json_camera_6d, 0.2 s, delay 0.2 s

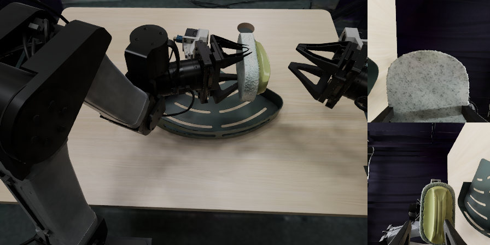R 204 -112 503, -84 -46 29, 2 51 86, 44. L 112 -104 526, 97 -19 13, 0 -57 -82, 68. Camera 555, -2 -52 -85
{"right": {"position": [0.204, -0.112, 0.503], "rotation": [0.549, -0.724, 0.418, 0.019, 0.510, 0.860], "gripper": 0.044}, "left": {"position": [0.112, -0.104, 0.526], "rotation": [-0.227, -0.800, 0.555, 0.000, -0.570, -0.821], "gripper": 0.068}}

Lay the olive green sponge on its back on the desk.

{"right": {"position": [0.184, -0.123, 0.539], "rotation": [0.493, -0.815, 0.303, 0.236, 0.461, 0.855], "gripper": 0.044}, "left": {"position": [0.061, -0.127, 0.546], "rotation": [-0.331, -0.833, 0.444, 0.115, -0.503, -0.857], "gripper": 0.063}}
